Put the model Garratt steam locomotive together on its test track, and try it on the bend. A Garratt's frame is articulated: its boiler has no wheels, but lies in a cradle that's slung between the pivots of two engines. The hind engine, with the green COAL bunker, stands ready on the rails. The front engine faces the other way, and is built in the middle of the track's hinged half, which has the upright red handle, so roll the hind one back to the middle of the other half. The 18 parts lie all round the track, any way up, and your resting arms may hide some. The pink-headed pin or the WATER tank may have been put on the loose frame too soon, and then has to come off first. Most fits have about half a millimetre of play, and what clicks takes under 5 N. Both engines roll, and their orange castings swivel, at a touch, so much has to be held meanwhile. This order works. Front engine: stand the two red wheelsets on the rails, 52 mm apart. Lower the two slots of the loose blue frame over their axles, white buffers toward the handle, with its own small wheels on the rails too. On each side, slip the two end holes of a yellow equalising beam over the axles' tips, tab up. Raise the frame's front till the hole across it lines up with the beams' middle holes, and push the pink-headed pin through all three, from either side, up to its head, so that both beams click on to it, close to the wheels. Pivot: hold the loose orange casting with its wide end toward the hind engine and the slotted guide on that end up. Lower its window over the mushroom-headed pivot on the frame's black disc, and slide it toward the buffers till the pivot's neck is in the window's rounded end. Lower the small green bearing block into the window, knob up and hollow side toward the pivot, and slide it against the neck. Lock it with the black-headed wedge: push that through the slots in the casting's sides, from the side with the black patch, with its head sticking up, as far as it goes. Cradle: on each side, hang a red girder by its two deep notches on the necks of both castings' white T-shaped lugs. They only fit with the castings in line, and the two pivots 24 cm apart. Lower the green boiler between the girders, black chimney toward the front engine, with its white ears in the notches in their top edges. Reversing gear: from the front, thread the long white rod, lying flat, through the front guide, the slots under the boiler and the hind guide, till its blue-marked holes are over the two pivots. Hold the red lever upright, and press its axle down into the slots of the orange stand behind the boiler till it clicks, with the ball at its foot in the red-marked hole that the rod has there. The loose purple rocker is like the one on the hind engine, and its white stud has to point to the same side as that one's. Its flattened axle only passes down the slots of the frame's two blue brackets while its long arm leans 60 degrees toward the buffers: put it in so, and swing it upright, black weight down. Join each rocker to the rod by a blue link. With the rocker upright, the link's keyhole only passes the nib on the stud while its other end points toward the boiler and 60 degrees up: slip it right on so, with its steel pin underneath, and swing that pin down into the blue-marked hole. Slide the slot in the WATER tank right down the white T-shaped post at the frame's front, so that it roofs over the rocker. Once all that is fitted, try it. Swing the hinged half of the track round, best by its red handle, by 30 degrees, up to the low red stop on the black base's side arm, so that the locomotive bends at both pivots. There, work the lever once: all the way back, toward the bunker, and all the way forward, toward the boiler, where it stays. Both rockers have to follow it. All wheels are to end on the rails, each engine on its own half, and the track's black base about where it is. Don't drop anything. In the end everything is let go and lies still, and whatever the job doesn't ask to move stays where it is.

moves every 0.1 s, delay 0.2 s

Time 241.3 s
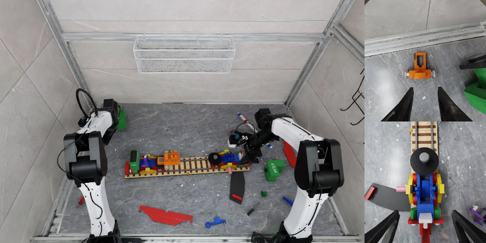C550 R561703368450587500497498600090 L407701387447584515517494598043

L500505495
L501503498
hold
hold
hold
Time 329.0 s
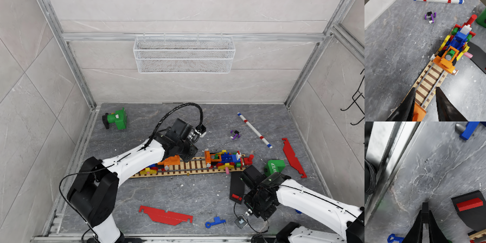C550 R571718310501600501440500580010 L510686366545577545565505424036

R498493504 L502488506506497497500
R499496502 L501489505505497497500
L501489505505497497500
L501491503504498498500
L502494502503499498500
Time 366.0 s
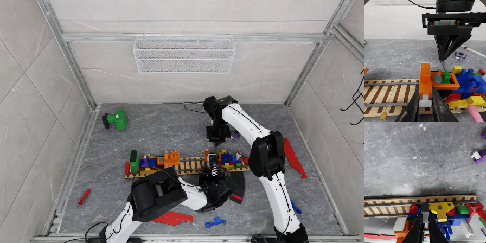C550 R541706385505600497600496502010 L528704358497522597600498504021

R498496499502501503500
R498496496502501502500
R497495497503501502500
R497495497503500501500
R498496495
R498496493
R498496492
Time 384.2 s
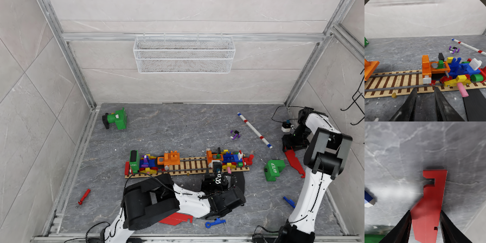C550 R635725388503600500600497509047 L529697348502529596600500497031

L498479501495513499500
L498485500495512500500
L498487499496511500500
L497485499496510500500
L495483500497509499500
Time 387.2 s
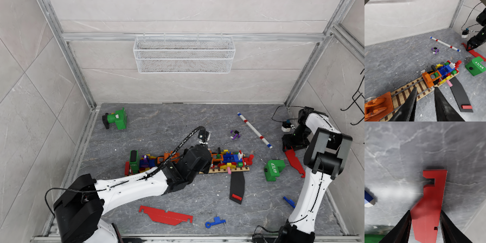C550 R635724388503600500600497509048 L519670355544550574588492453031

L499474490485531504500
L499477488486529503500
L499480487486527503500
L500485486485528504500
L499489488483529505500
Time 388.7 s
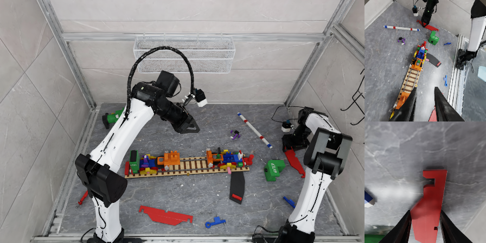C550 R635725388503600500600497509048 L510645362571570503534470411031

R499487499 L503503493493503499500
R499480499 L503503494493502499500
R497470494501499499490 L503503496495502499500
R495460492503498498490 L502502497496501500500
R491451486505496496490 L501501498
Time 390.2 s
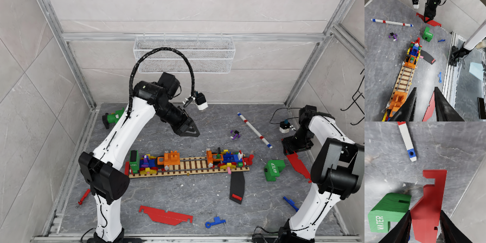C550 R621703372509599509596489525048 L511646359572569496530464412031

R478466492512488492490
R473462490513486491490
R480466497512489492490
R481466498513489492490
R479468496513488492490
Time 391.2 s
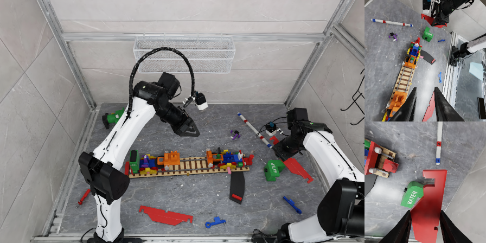C550 R602687362517594531583470548048 L511646359572569496530464412031

R476470496513489492490
R482475496511491493490
R478472497513490493490
R476471496514490492490
R482476497512492493490
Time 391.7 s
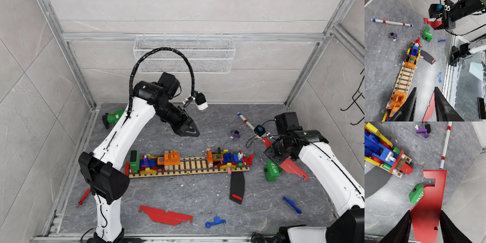C550 R592679359517589542572460556048 L511646359572569496530464412031

R477473498513491494490
R477472498514491493490
R469471496515489492490
R465469495517488492490
R468469496517489493490
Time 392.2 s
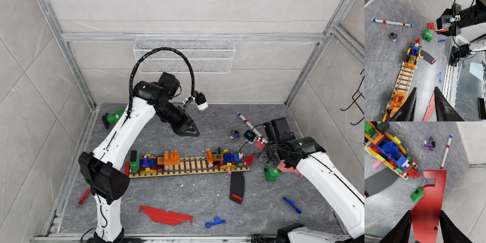C550 R579674354515583554556448564048 L511646360572569496530464412031

R469470497518490493490
R468470499518491493490
R467470500519491494490
R466470502519491495490
R466469504519491496490
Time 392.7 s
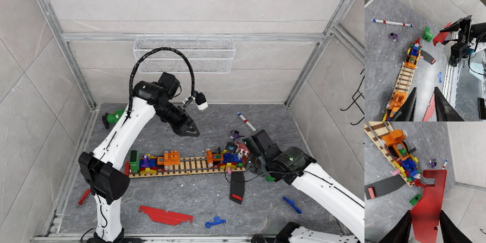C550 R563668349510574567533435568048 L511646360572569496530464412031

R465470505519491496490
R462471507519490496490
R460471508519489496490
R459471508519488497490
R462471509519489497490
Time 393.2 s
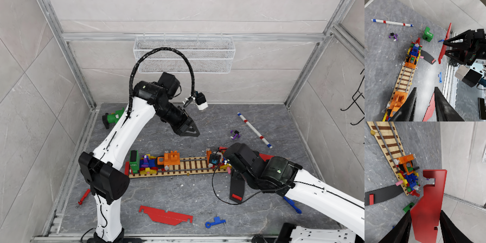C550 R547664346502563577514423563048 L511646360572569496530464412031

R464472509518490498490
R463474509518490498490
R460476509517489498490
R456478509518488497490
R454479510518487497490
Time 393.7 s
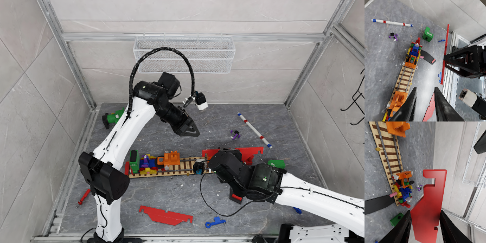C550 R532662346491553584495415553048 L511646360572569496530464412031

R454481512518487498490
R458482514517488499490
R466480513515491502490
R471481513513493503490
R475481512512494505490
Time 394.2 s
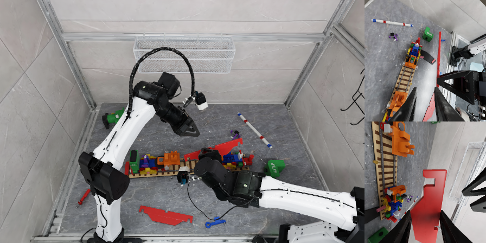C550 R517664348480544588477411539048 L511646360572569496530464412031

R477484512510495505490
R480486511509496505490
R481484509508496506490
R485483507507497507490
R487483507506497507490
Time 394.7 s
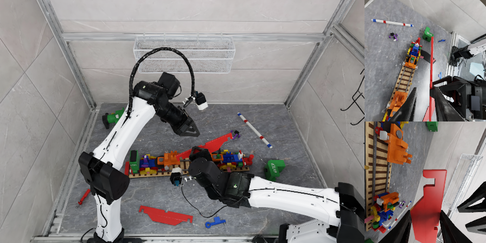C550 R511665350475539589471410531048 L511646360572569496530464412031

R487484508506498507490
R487487509505498507490
R488488509505498507490
R491486508505499507490
R493483506505499508490
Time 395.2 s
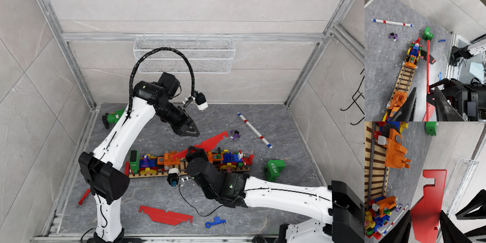C550 R508667352473537589469409529048 L511646360572569496530464412031

R493481505505500508490
R494481505504500508490
R495481505504500508490
R495483505504500507490
R496485503503500506490
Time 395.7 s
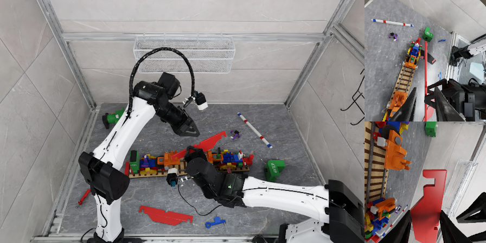C550 R507666352471536589470408527048 L511646360572569496530464412031

R497488502502500504490
R498491501501500503490
R499493501
R499493500
R499494500
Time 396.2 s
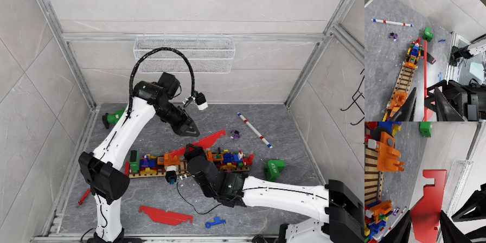C550 R506664353470533590474407525048 L511646360572569496530464412031

R499494500
R500495500
R500497500
hold
hold
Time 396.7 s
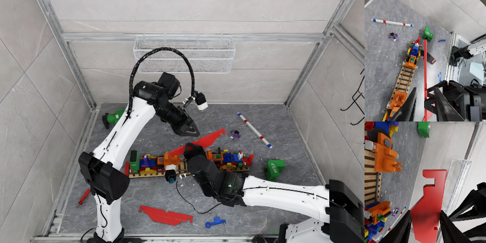C550 R506663353470532590475406525048 L511646360572569496530464412031

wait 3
L502501501501500500500
L505503503502499500500
L510508502
L512511502503499500500
L512505499504500499500
L512499499505500498500
L510494499506500497500
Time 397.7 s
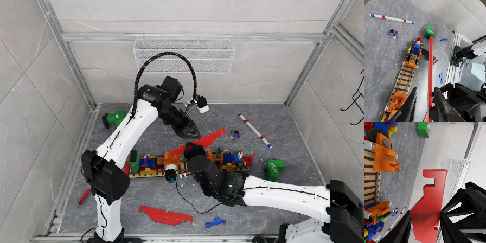C550 R506662353470532590475406525048 L513653360570571495532462413031

L509493498505500497500
L509494497504500497500
L508494497504500498500
L508495497503500498500
L506492497504500498500
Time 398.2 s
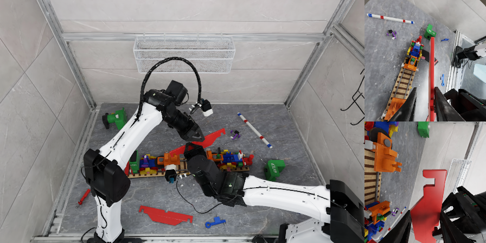C550 R506663353470532590475407525048 L516656360571571496532463413031

L504492496503501498500
L503492495503501498500
L502491495503501498500
L502491495503501498500
L502489496503501498500
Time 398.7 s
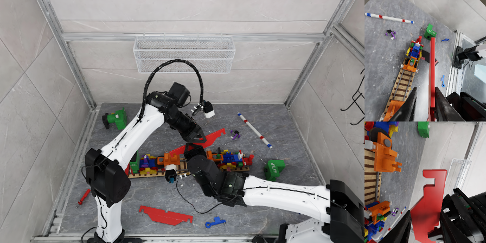C550 R506663353470532590475407525048 L517657360570571496532463413031

L502488496503501498500
L501488496503501498500
L501488496503501498500
L501489497503501498500
L501491498
L501495500
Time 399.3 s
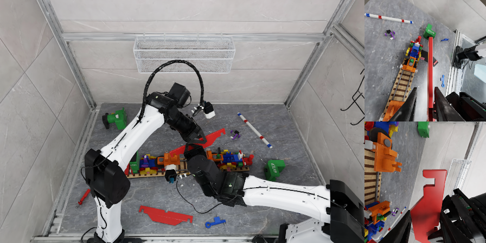C550 R506663353470532590475407525048 L518656359571570497531464412031

L501498501
L501498501
L501498501
L501498501
L501499501
L500499501500500500469
L500500501500500500469
L500500501500500500489
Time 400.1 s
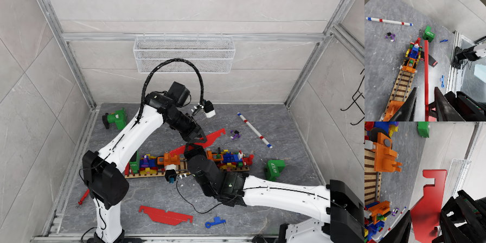C550 R506663353470532590475407525048 L518654359572570497531465411012

L499501502
L499501503
L499501502
L499501502
L500501502
L500501502
L500501502
L500501502
L500502501
L501502501
L501502501
L500502501
L500502501
L500502501
L501502501
hold
L500502501
L500502501
L500502501
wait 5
R500501500500500500518
R500501499500500500518
R500501499500500500513
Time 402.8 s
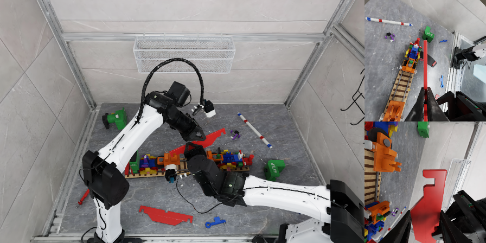C550 R506662353470532590475406525051 L518654359572569497530466411006

L499500497496497500496
L499499496495497500496
L499499496495497500496
L499499496496498500496
L499499496496498500496
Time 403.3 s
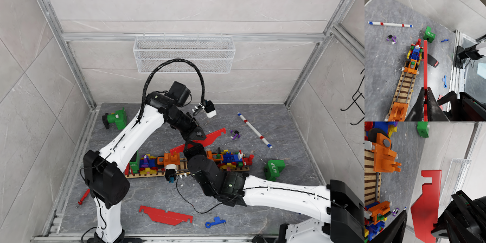C550 R506662353470532590476406525064 L518655360572570498529468410006

L499499496497499500495
L499499496
L499499496
L499499496
L500499497
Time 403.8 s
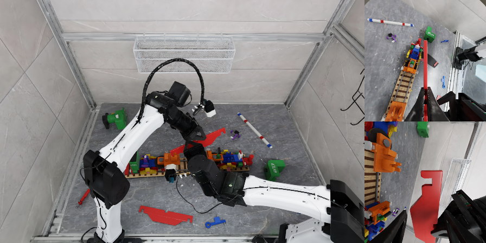C550 R506662353470532590476406525064 L518655360571570498531466411006

L500498498
L500498498
L500498498
L500498499
hold
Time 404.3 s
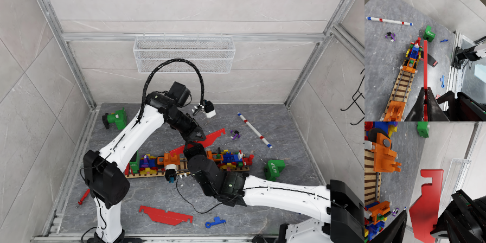C550 R506662353470532590476406525064 L518655359571570497531465412006

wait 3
R500499498
R501498495
R503495488
R505492481
R507491477 L499498501
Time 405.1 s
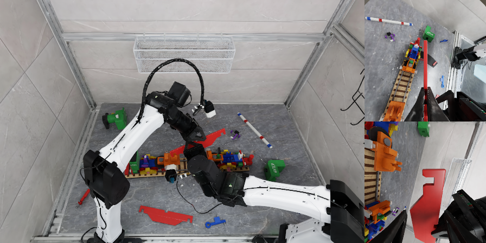C550 R506662352470532590475406525064 L518655359572570497531465412006

R510494478 L498497503502500501495
R511499482498502498500 L496497509506503502495
R510503485498502497500 L494497516510506504495
R508505491497502497500 L491507527516509506495
R506506495498501497500 L488526536518511510495
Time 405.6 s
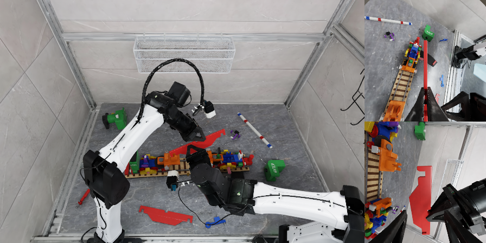C550 R508657345468529590477405523064 L518652359572570497528467410006

R505506498498501498500 L486547536516510512495
R504505498 L488555535515510513495
R503504498 L492543527512508510495
R503503498 L494543526512507508495
R503503499 L495547527512507507495
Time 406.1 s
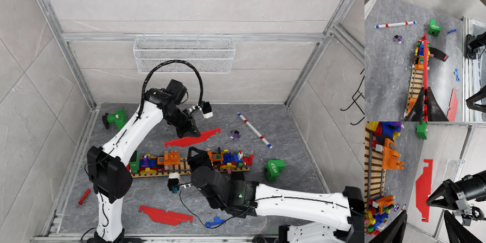C550 R508658344469530590476406524064 L513661367566576500518485403006

R502502499 L493554528511506508495
L495540525509504506495
L498537524508503505495
L499536520507502504495
L498539518506502505495
